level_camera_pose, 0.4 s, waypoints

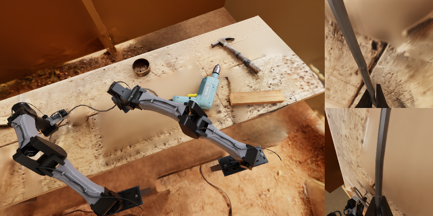R -308 768 366, -58 75 30, 53 64 -56, 7. L -679 831 251, -12 99 8, 70 14 -70, 7. Camera 855, -9 92 39, 99 10 0
R423692342442575530553564444007 L330708313488599508570514430007

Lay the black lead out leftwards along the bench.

R423701337444579526556559442000 L332710313492599507568511428000
